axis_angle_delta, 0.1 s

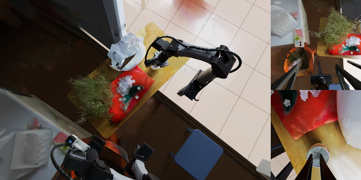R 292 -223 67, 15 32 -93, 88 -47 -2, 19. L 274 352 300, 46 0 -89, -2 -100 -1, 93. Camera 183 116 1089, 10 -13 -99, -78 -63 0

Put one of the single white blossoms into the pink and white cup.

right position: 0.3 -0.2 -1.5; rotation: 0.21 -0.93 -0.29 0.4; gripper: 1.7
